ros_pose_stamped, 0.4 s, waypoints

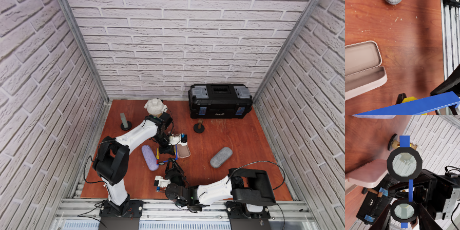R 188 63 144, 97 21 -13, 1 50 87, 37. L 242 61 126, -23 -47 -86, -97 0 26, 0. Camera -116 73 900, 62 -1 -78, 1 -100 2
right_pose: {position: {x: 0.1881, y: 0.0635, z: 0.1441}, orientation: {x: 0.309, y: 0.685, z: 0.395, w: 0.529}}
right_gripper: {position: 0.0375}
left_pose: {position: {x: 0.2423, y: 0.0607, z: 0.1260}, orientation: {x: 0.702, y: -0.659, z: 0.080, w: 0.257}}
left_gripper: {position: 0.0000}

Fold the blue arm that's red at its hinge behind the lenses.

right_pose: {position: {x: 0.1882, y: 0.0654, z: 0.1432}, orientation: {x: 0.306, y: 0.688, z: 0.397, w: 0.526}}
right_gripper: {position: 0.0233}
left_pose: {position: {x: 0.2484, y: 0.0936, z: 0.1699}, orientation: {x: 0.691, y: -0.667, z: 0.110, w: 0.255}}
